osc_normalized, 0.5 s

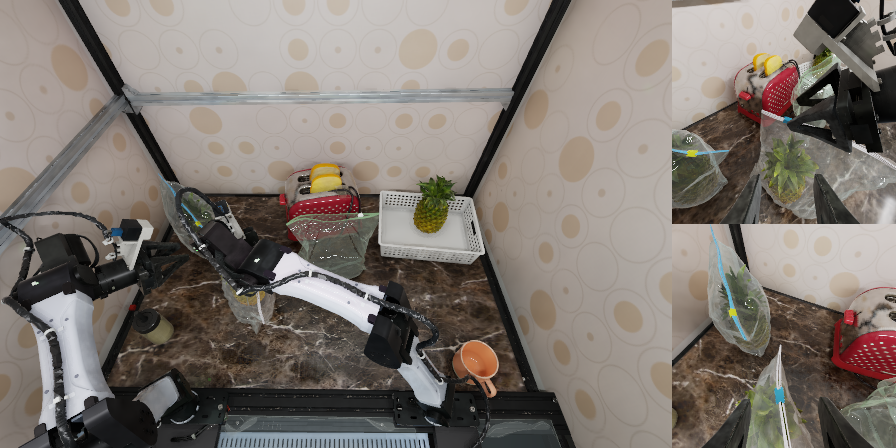R 311 178 297, 77 36 -53, 43 -90 1, 50. L 245 281 334, 66 -67 -33, -71 -70 0, 39. Camera -121 -71 878, 64 1 -77, 1 -100 -1

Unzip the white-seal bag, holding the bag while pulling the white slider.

[0.047, 0.021, -0.068, -0.003, -0.002, -0.002, -0.08, -0.002, -0.001, 0.002, 0.003, -0.002, 0.001, 0.13]
